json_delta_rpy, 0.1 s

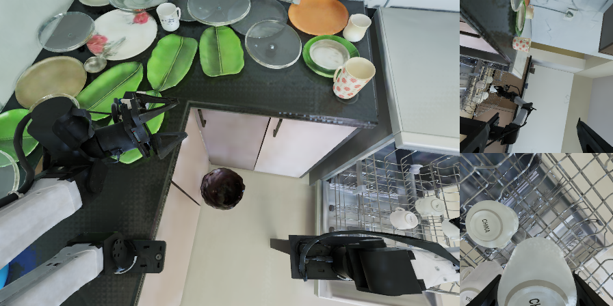R 85 -803 -226, 17 -23 -96, -77 -64 2, 69. L 269 117 181, 42 -90 -9, 21 0 98, 92. Camera 54 -3 553, 36 2 -93, 2 -100 -1

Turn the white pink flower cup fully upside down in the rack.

{"right": {"position": {"x": -0.2, "y": 0.8, "z": -8.6}, "grip": 0.70}}
